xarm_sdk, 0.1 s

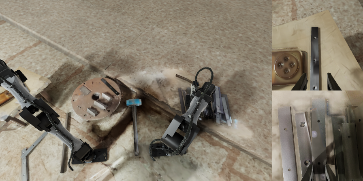R 242 -397 120, 47 -10 -88, -22 -98 -1, 21. L 397 605 262, 54 44 -72, 63 -78 0, 32. Camera -182 -45 940, 55 -3 -84, -8 -100 -2
right.set_servo_cartesian([242.4, -396.5, 120.3, -179.5, -28.8, -12.9])
right.set_gripper_position(189)
left.set_servo_cartesian([397.5, 604.7, 261.9, 179.8, -44.0, 39.3])
left.set_gripper_position(294)

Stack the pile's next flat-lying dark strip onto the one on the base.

right.set_servo_cartesian([240.7, -395.1, 150.8, -179.9, -28.9, -12.7])
right.set_gripper_position(0)
left.set_servo_cartesian([397.5, 604.6, 261.8, 179.8, -43.9, 39.3])
left.set_gripper_position(288)
